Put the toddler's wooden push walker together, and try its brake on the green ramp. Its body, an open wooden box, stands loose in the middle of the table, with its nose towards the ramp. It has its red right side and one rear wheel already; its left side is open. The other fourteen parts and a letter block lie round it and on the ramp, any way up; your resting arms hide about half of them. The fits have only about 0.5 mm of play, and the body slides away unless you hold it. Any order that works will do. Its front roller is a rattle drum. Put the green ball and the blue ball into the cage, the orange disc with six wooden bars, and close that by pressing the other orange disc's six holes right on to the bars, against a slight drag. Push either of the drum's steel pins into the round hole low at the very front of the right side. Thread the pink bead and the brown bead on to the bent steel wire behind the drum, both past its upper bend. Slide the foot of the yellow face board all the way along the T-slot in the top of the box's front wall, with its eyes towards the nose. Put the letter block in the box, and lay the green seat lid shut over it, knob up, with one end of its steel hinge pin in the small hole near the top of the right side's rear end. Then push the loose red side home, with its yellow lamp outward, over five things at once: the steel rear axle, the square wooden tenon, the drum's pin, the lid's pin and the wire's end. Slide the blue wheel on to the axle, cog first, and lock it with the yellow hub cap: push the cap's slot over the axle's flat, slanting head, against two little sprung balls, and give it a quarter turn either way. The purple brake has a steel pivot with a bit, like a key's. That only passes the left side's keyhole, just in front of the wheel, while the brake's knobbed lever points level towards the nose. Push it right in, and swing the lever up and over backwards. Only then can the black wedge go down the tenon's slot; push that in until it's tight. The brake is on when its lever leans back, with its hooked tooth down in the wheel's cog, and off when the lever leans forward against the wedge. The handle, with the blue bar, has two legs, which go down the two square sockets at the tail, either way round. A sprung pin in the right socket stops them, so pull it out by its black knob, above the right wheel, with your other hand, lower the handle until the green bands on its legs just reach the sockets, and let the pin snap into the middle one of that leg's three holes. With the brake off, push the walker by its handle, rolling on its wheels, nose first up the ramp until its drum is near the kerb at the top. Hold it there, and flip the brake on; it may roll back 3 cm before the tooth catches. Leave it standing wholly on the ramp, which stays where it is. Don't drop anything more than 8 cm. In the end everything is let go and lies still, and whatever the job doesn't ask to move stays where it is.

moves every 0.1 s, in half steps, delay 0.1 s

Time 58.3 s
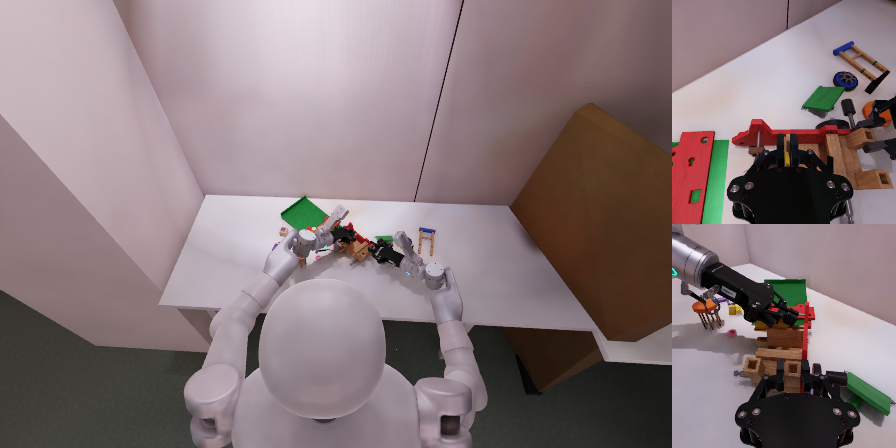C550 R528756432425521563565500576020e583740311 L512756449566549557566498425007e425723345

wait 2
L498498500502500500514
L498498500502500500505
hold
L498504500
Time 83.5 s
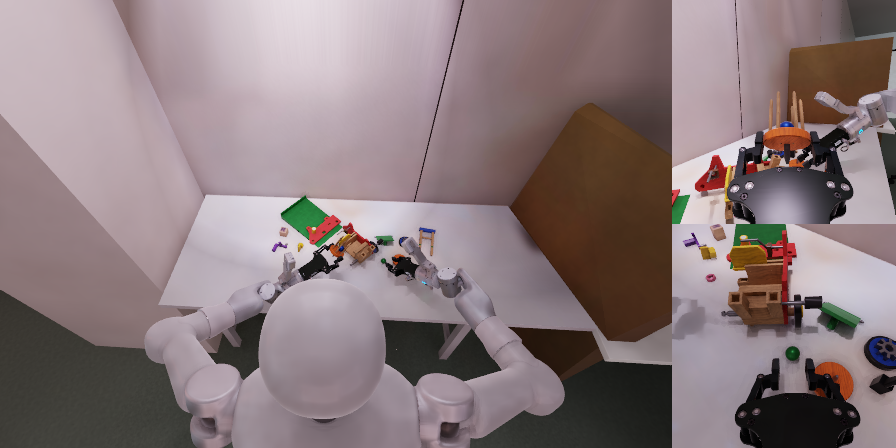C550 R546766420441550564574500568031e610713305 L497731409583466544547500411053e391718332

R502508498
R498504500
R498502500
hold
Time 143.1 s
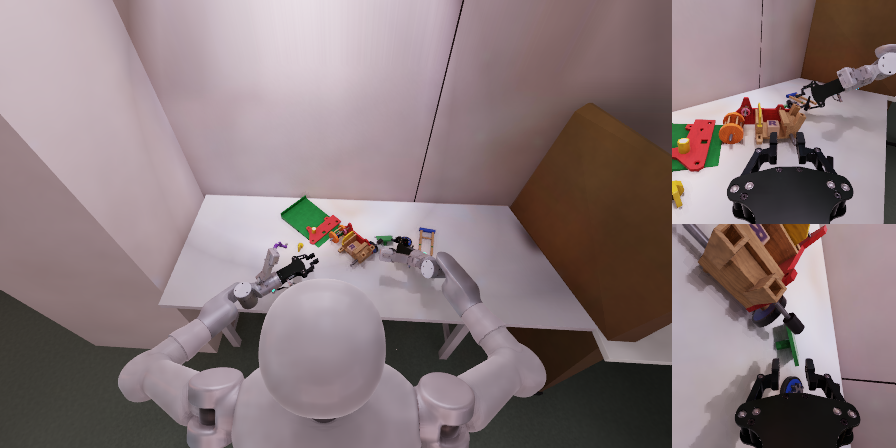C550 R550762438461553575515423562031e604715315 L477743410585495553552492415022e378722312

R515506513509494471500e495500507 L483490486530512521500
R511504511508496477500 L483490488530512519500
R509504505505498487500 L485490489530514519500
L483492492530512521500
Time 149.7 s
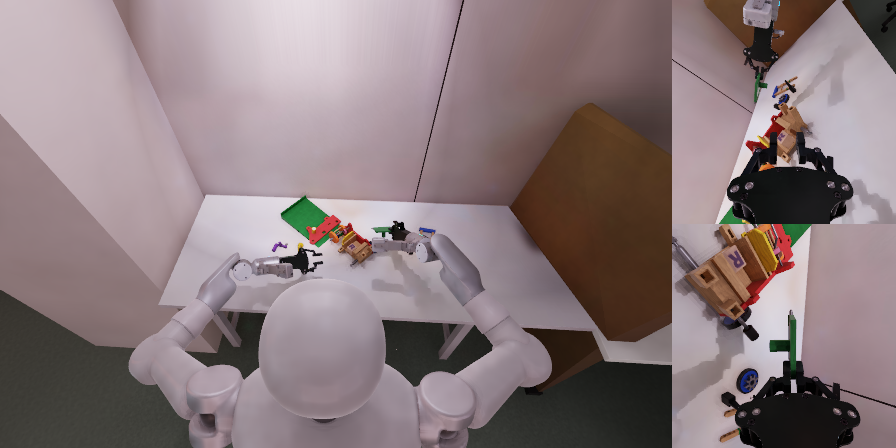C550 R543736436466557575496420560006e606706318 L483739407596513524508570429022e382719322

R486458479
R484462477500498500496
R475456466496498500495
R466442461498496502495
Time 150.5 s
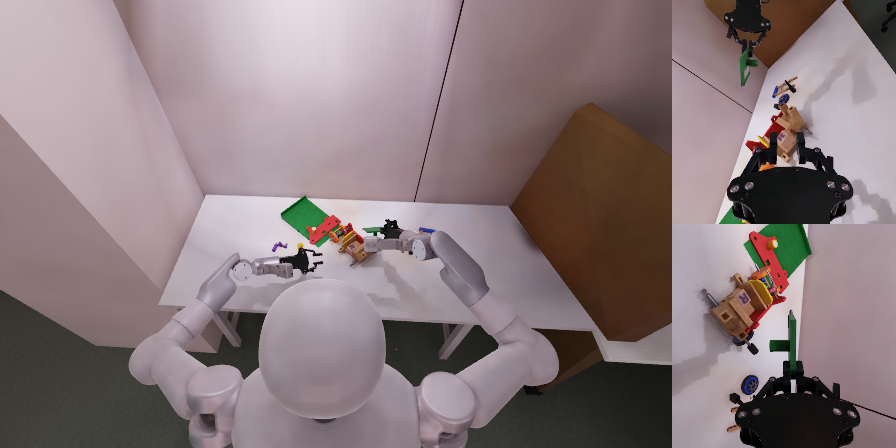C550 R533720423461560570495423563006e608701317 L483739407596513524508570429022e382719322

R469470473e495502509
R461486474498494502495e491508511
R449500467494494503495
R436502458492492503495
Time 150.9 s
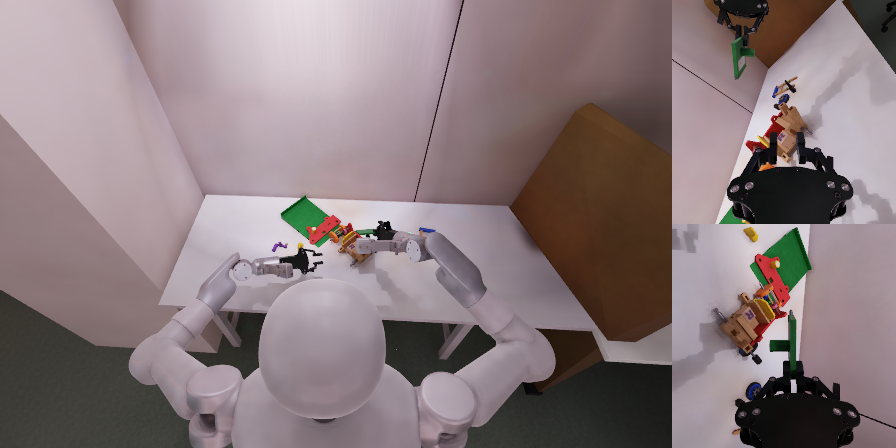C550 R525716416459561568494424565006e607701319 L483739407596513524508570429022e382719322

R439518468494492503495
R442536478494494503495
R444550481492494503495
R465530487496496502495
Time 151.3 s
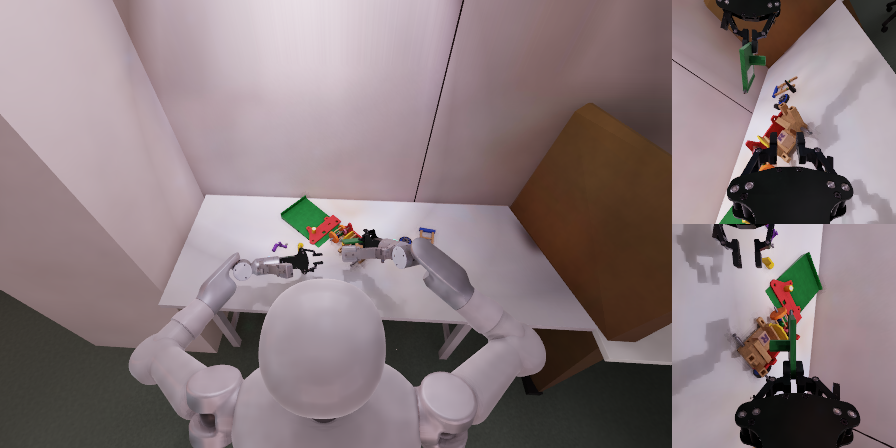C550 R513720411455563563493427568006e603703323 L483739407596513524508570429022e382719322

R473536495496498502495
R474546499496498502495
R472554497494496501495
R476542498
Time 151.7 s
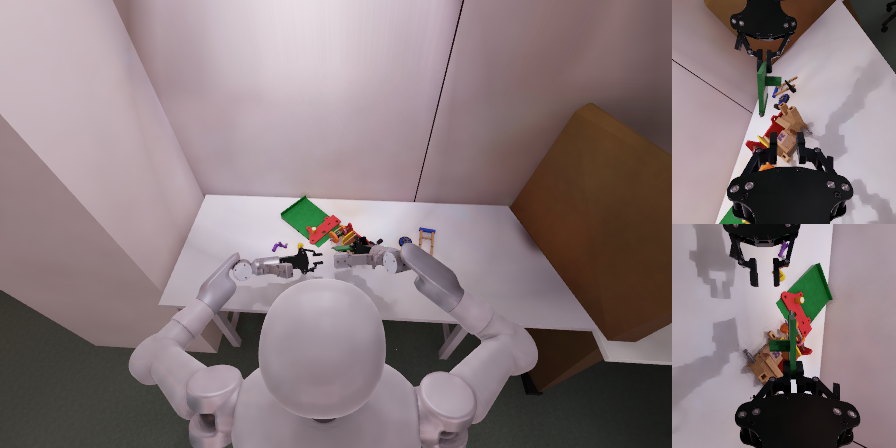C550 R507728409452564561493428569006e600707324 L483739407596513524508570429022e382719322

R484526500
R488522499
R492522501498498500495
R492522501
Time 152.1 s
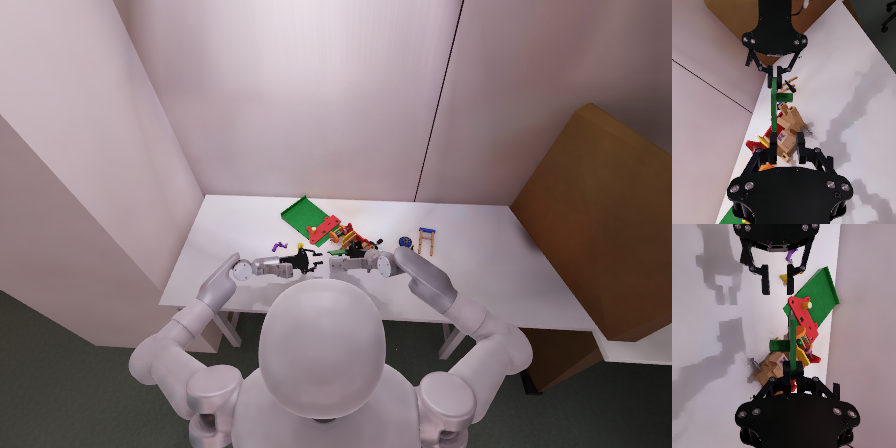C550 R504734409451564559492429570006e599709325 L483739407596513524508570429022e382719322

R494518503
R494516501
R494514501
R494514501498500502495
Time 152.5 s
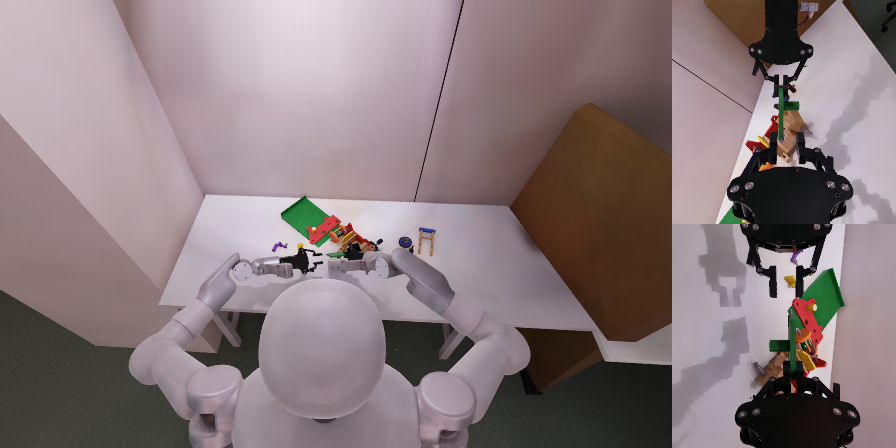C550 R502737410451565559491430570006e598711326 L483739407596513524508570429022e382719322

R494514501
R496508500
hold
hold
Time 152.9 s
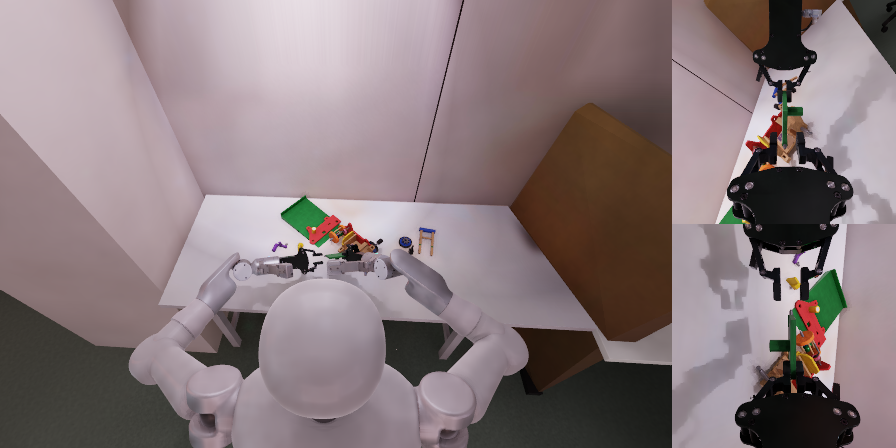C550 R501739410450564558492430571006e597712326 L483739407596513524508570429022e383719322

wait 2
L515502505
L527502507
L531500505500502498500
L520500504
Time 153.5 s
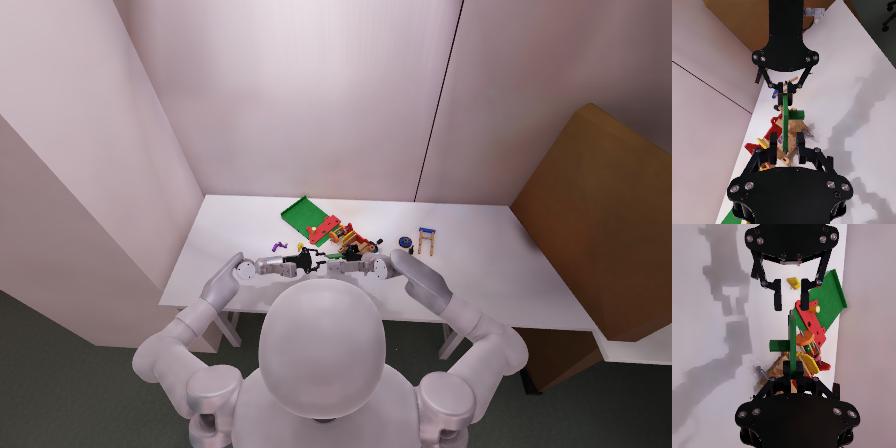C550 R501739410450565558492430571006e597712326 L486739408596513524508569429022e384720324

L517502504
L515502505
L516502502
L514502503
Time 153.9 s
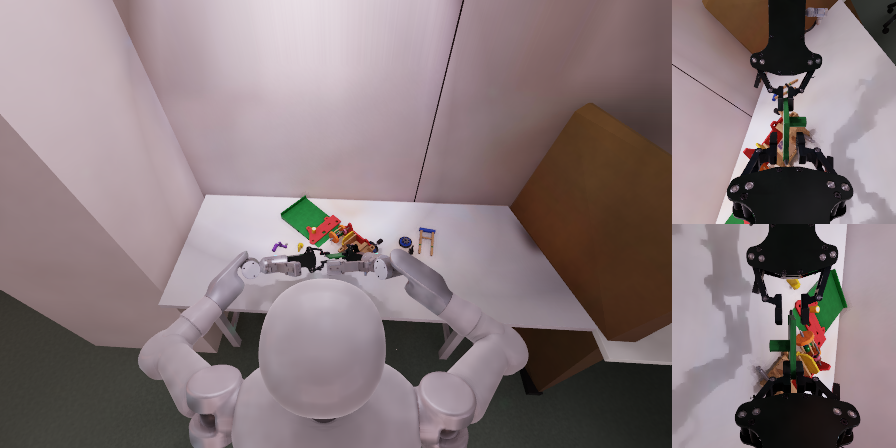C550 R501739410450564558492430571006e597712326 L490740409596513524508569429022e386721325

L510500501
L508500503
L512502503
L508500501
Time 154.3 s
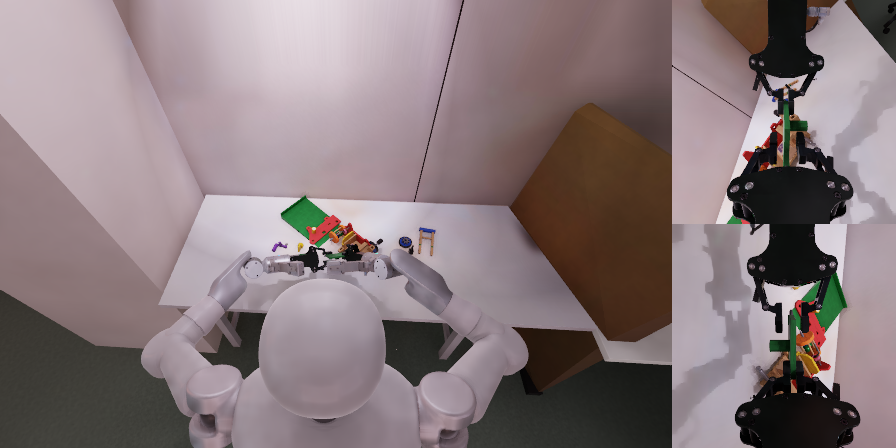C550 R501739410450564558492430571006e597712326 L492740410596513524508569429022e388721326

hold
L500500500500500500478
L500500500500500500478
L500500500500500500488
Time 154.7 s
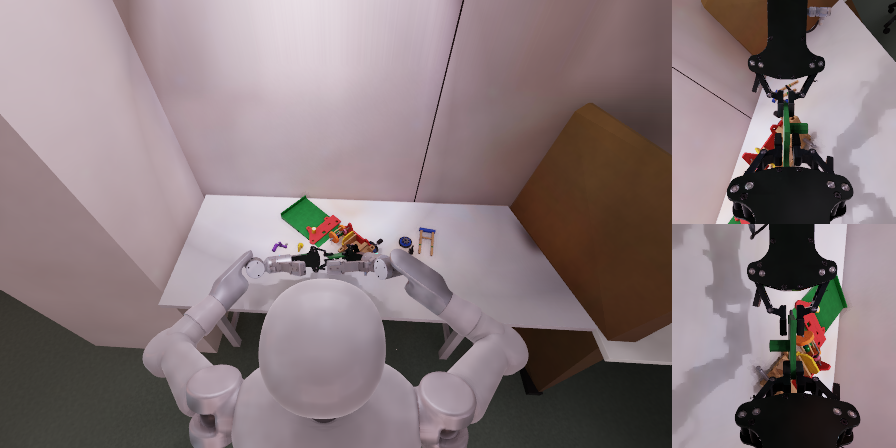C550 R501739410450565558492430571006e597712326 L493740410596513524508569429006e388721327

L500500500500500500495
L500500500500500500495
L500500500500500500495
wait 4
R502500500500500500514
R502500500500500500509
R500500500500500500506
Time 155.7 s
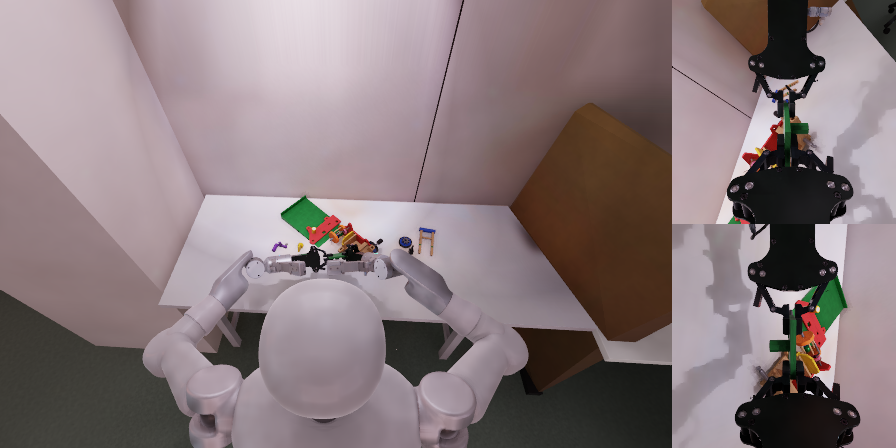C550 R501739410450565558492430571011e597712326 L493740410596513524508569429006e388721327

hold
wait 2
R513486487
R524472474
R527466471
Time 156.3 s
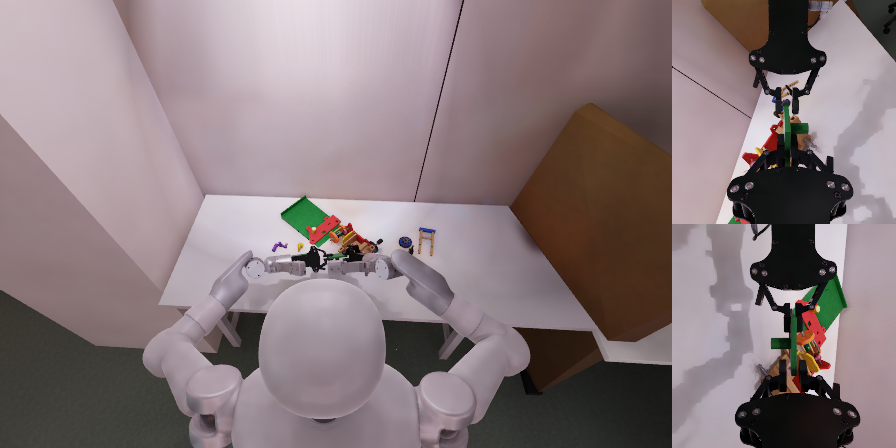C550 R503737408450565558492430571014e598711325 L493740410596513524508569429006e388721327

R526466473
R515480485
R506492495
hold
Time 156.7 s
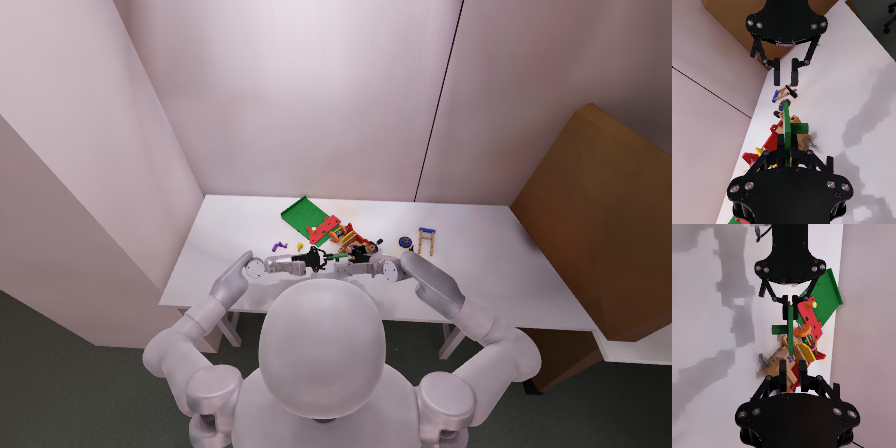C550 R506732404450564558492430571014e602709321 L493740410596513524508569429006e388721327

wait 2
R510500499497506506500 L500498502491498495495
R520500498495514513500 L503498506483498488494
R532504497494522519500 L505498508474496484495
R536506495492526521500 L507498509468494483495
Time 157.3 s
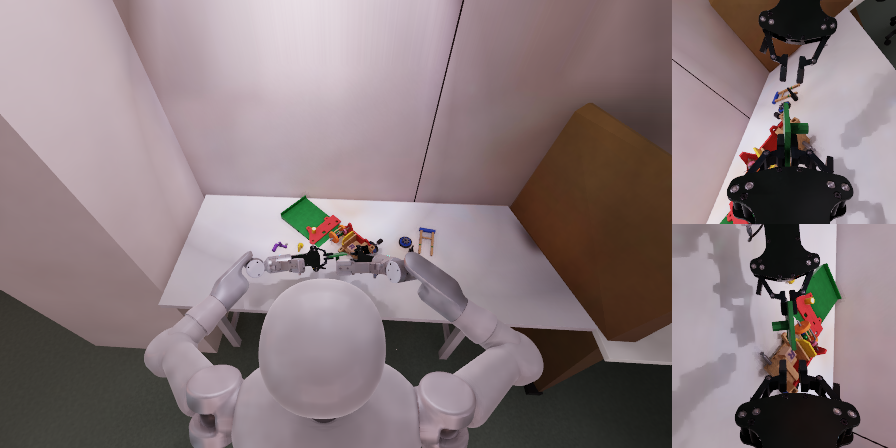C550 R509731404450562560501431573014e604710318 L493739411597509524513562423006e389722327

R542508494492528523500 L507498509468494481494
R540506494492526523500 L507500507468496481494
R542510494492526521500 L507504507468496483494
R542508494492528523500 L507502509468494483494
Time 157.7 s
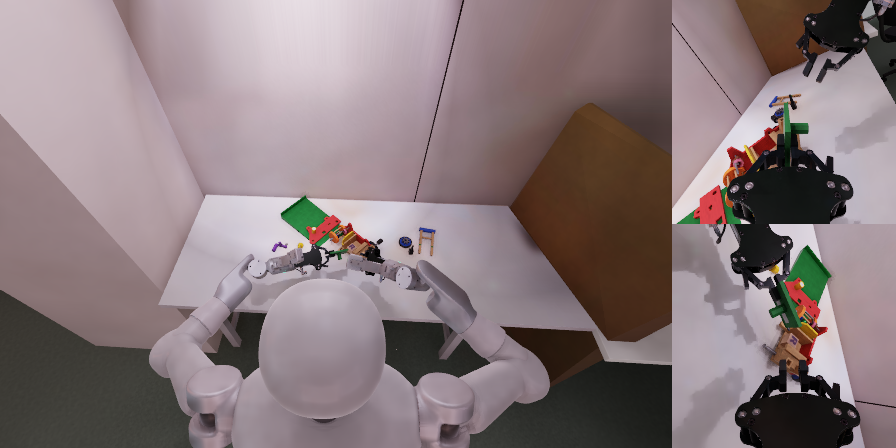C550 R517732403453558567527437573014e607715310 L494739412596502527523540411006e391725327

R544508494492528523500 L507502509468494481494
R544510494492526523500 L507504509468496481495
R544510494490526523500 L507506509468496483494
R546510494490528523500 L507506509468494483494
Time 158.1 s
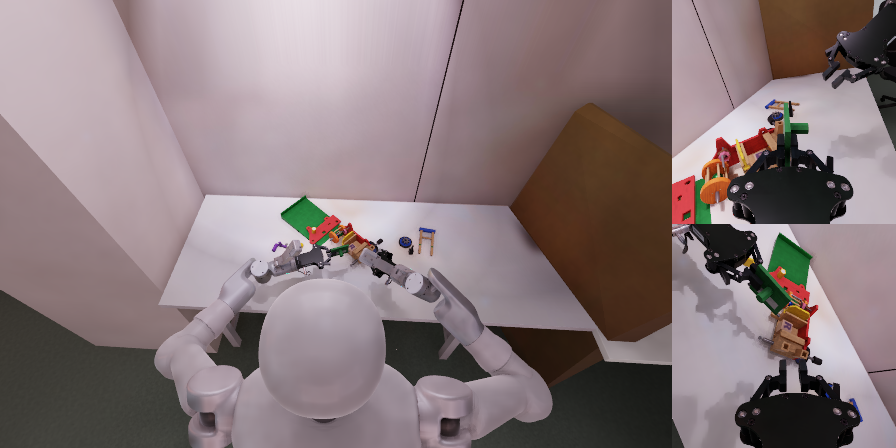C550 R526732402457553573551448568014e608720302 L496739415595497531531515406006e393727327

R544508494492528523500 L507506509468494481494
R539508492492526523500 L507508509468494481494
R541508492492526523500 L507508511468494481494
R542508494492528523500 L507508511468494481495
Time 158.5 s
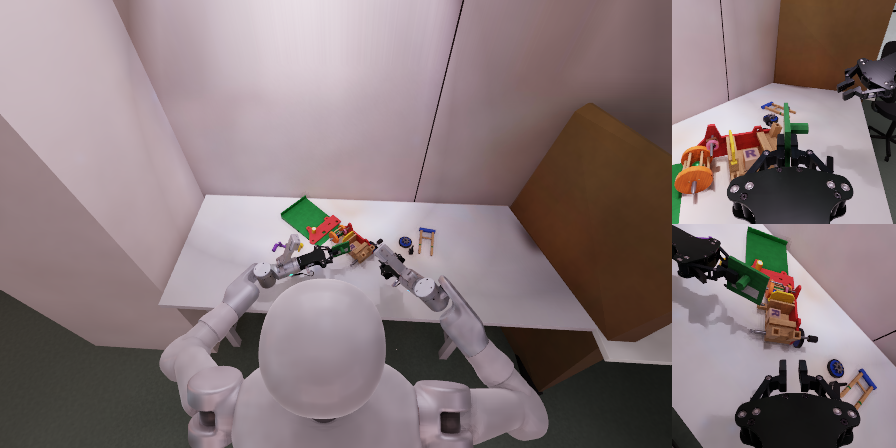C550 R535732402464551578571461559014e606727294 L497740417593492536535488407006e396730326

R542508494490528525500e483532466 L507510511468494483494
R537506492490526525500e481528470 L507512511468494483494
R542506494492526523500 L507512509468494481494
R538506494492528525500 L507512509468494481494
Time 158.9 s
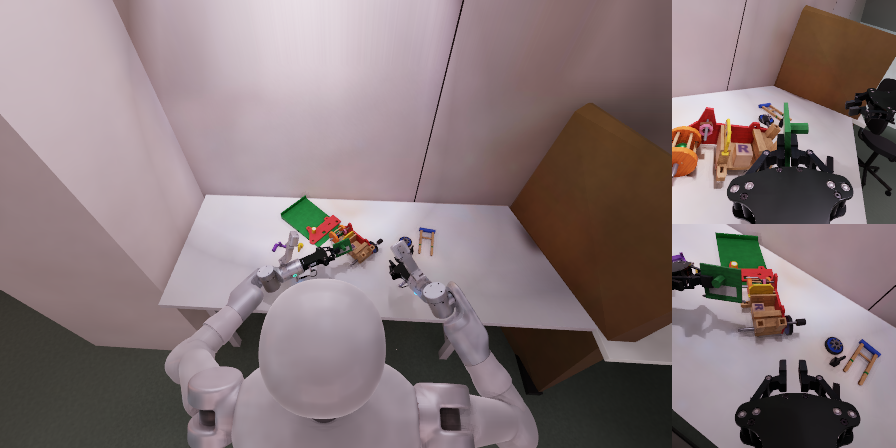C550 R544733401471550581586477545014e602734287 L498741420590489542536462414006e398734325

R538506496492528525500 L507514509468494481494
R534504495494526525500e464534483 L507514511468496481494
R530504495494522521500e477520486 L507516511468496481494
R526504497495518515500 L507514511468494481494e523524486
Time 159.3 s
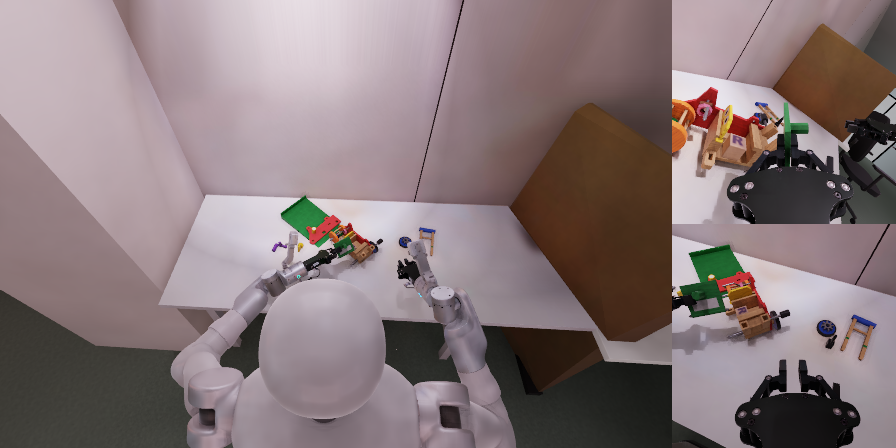C550 R551734400478550584596494528014e594742284 L500744422587487548532439427006e401737323

R512502499497510508500 L507516509468494481494e523526484
L507516507468494481495
Re532476495 L507516509468494481495
Re542468494 L509516509468494481495
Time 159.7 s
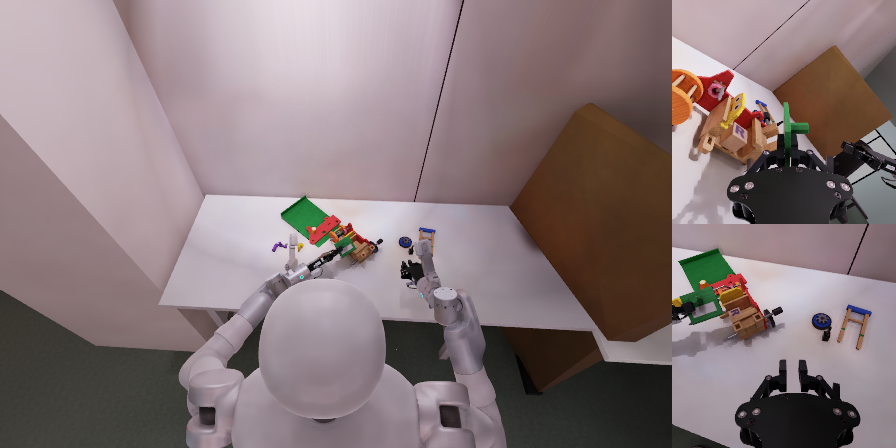C550 R553734399480550584597501523014e591744283 L501747424583489555525420446006e405741321

R506504499 L509518509468496481495
L509518507468496481495
L505520510468494481495
Re544462496 L507520507468494481495
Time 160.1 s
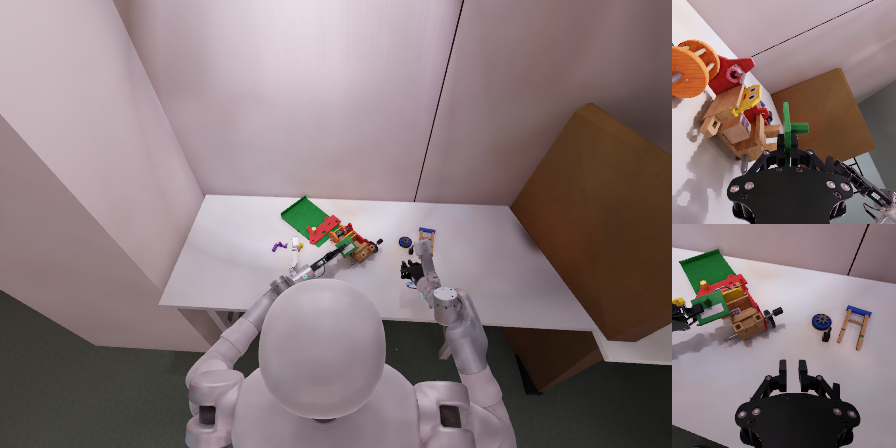C550 R554734399481551584597500523014e595741283 L502751427579491561515407467006e409744319

Re550454495 L507520507468494483495
R506504499 L507522507468494483495
L512518515474496484495
Re534464497 L516516519481498488495
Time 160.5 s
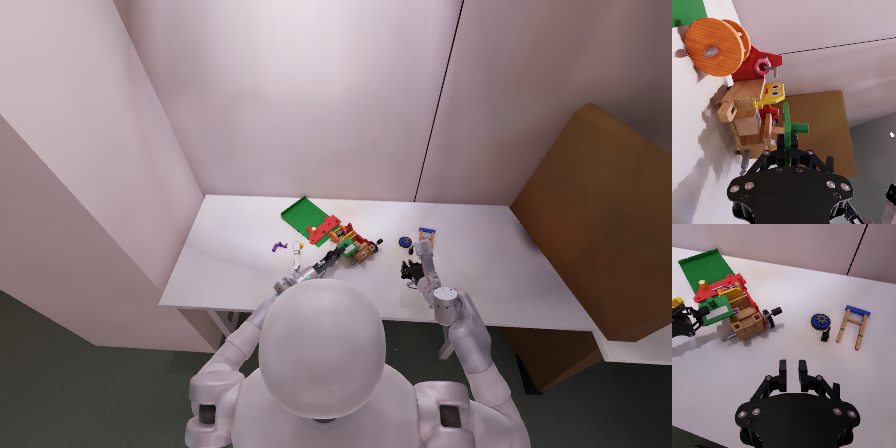C550 R554734399481551584597499523014e601736282 L504756429575496566502400492006e414746318

Re542454498 L512512519487498491495
R506500499 L510504517496498496495
L508504515
Re526468499 L510500515
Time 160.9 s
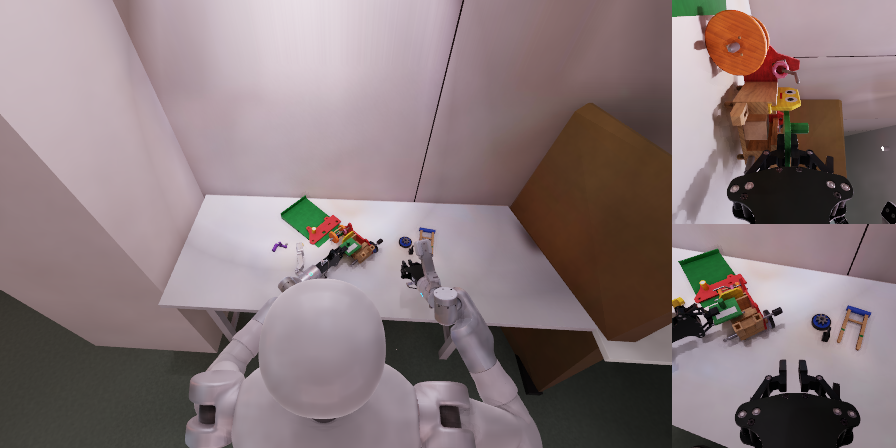C550 R554734399481551584597500523014e604732282 L505758432575498567499400498006e418747320

Re530462499 L509502513
L509500513
L509502513
L507500509
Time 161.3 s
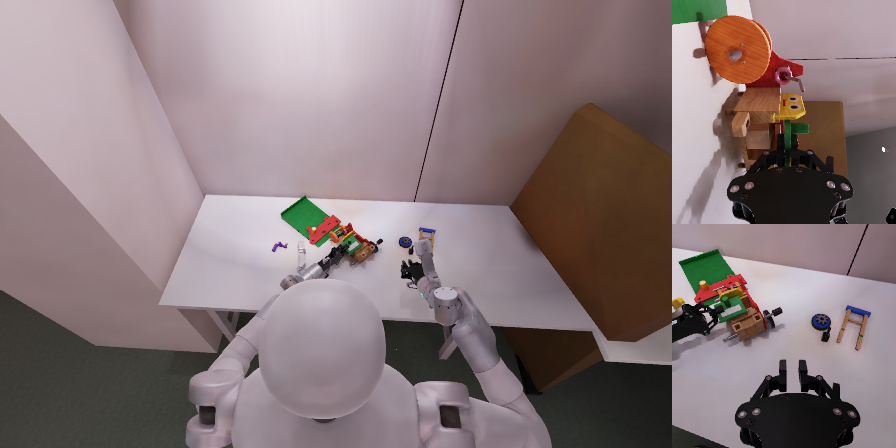C550 R554734399481551584597500523014e607729282 L507759435574498567499400497006e420746322

Re518476500 L504498504
Re516480498
hold
hold
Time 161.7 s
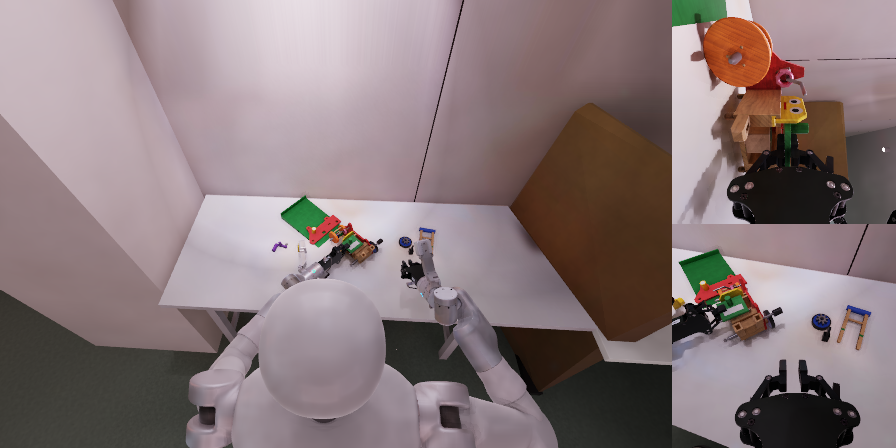C550 R554734399481551584597500523014e608727282 L508759436574498567499400497006e421746323

hold
L502502504
L503506506500502498494
L502506504
L500502504
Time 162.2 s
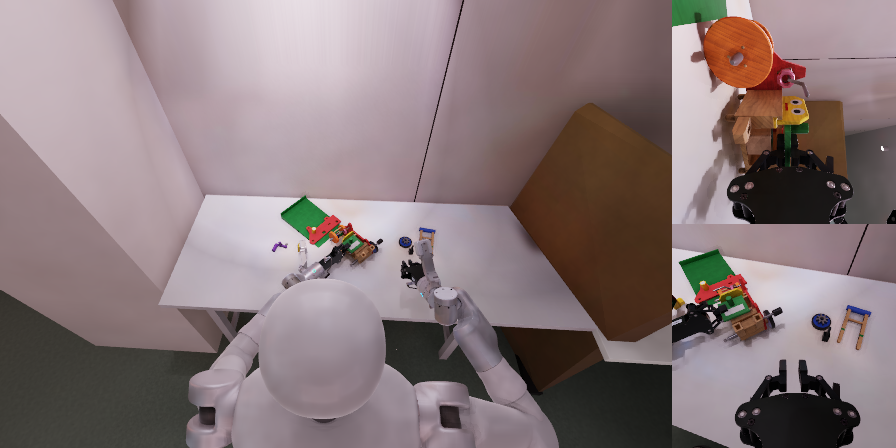C550 R554734399481551584597500522014e608726282 L508760436575497566498400497006e422745324

L502502504
L505502506
L507502505
L507502505
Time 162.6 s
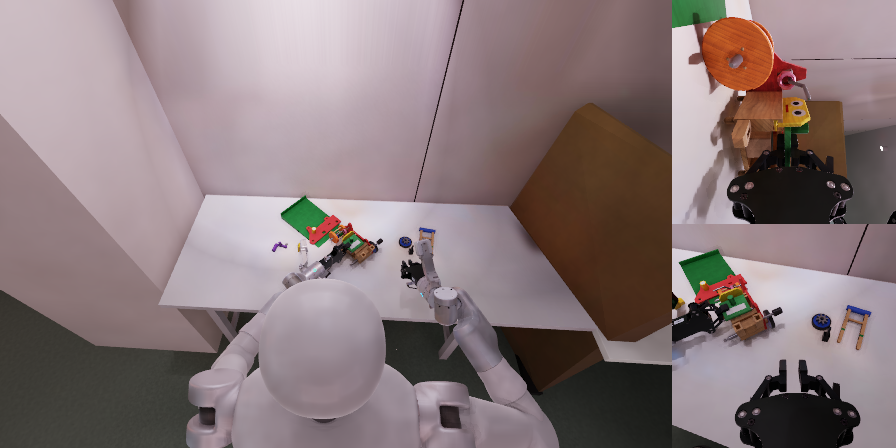C550 R554734399481551584597500522014e609726282 L509760437575497566498400497006e423745325

L507502507
L507502507
L502502502
L498502498
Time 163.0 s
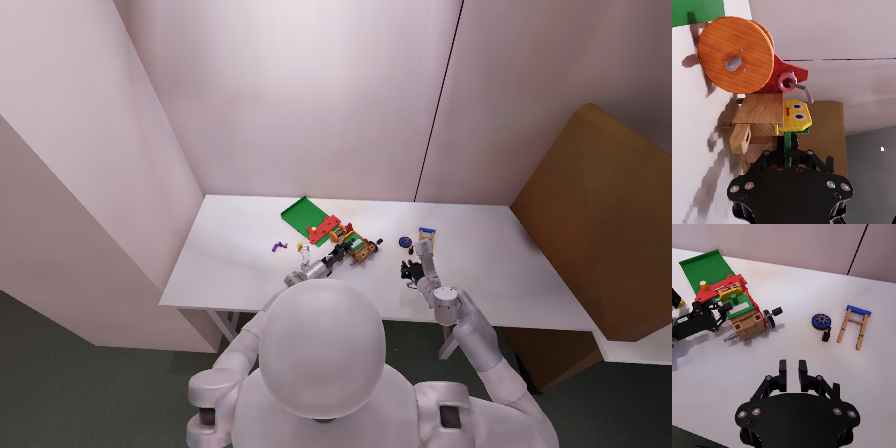C550 R554734399481551584597500522014e609726282 L510760438575497566498400497006e424744326

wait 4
L498502500498498500514
L498502500498498500508
L500500500500500500505
hold
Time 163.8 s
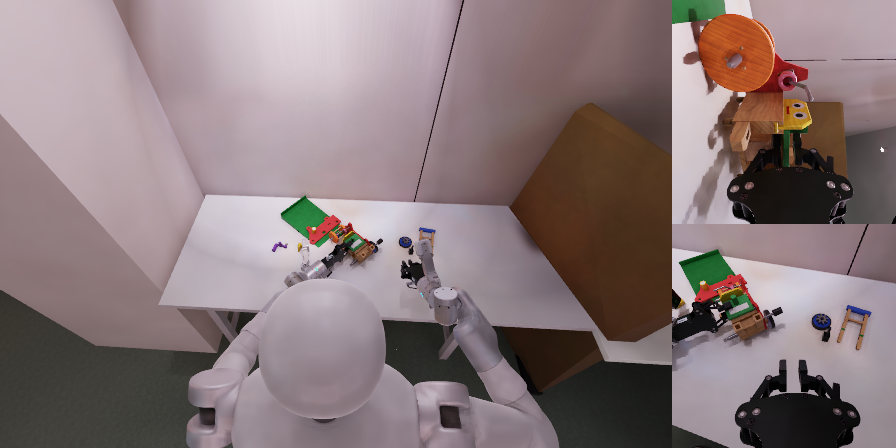C550 R554734399481551584597500522014e609726282 L510760438575497566498400498014e424745325

hold
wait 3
L478500484
L458502466
L455500474507502511500
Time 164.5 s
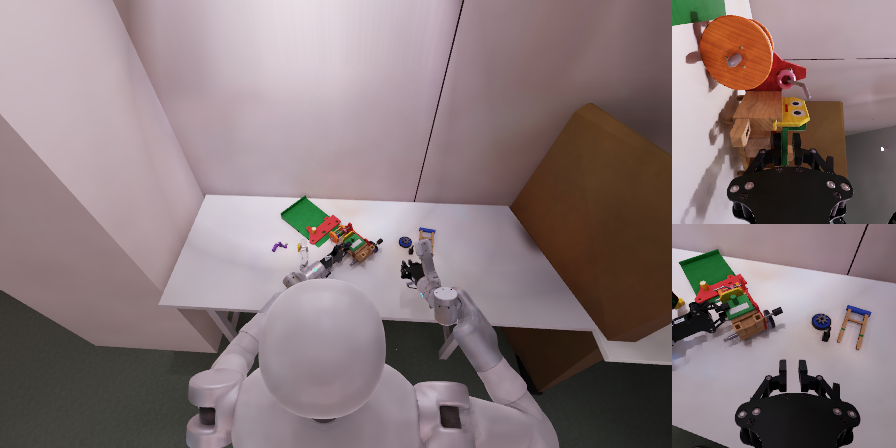C550 R554734399481551584597500522014e609726282 L508760436575497566499400498013e422745324

L465494491512504521500
L471482509517506527506
L473480515519506530506
L472480519521506532508
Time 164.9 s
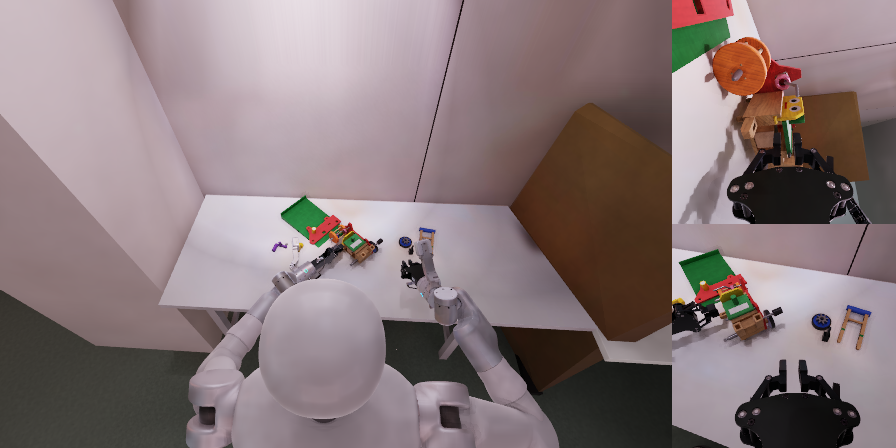C550 R554734399481551584597500522014e609726282 L500760435577504564514402489016e413743323

L473482517521508532505
L472482519519508532506
L472484519519508530500
L470486519519508532505
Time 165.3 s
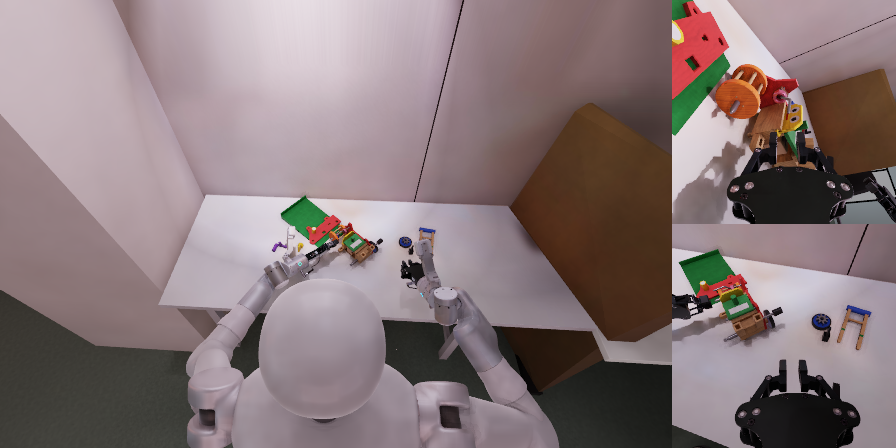C550 R554734399481551584597500522014e609726282 L494758438578514561536410475023e408737327

L470490521519506532500
L468492521519506530505
L470494519519508530500
L468496521519508532506
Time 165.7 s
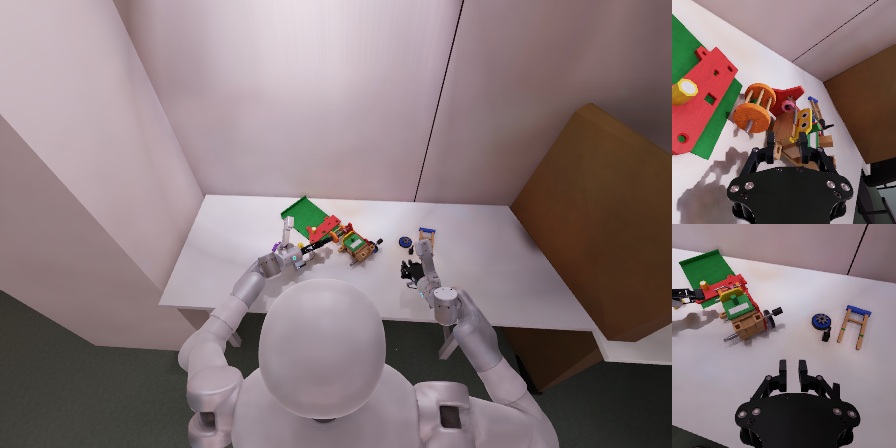C550 R554734399481551584597500522014e609726282 L488757442576524560554425461028e404731331

L470496521519506532500
L470498521519506532505
L470500521519508530500
L468502521519508530500
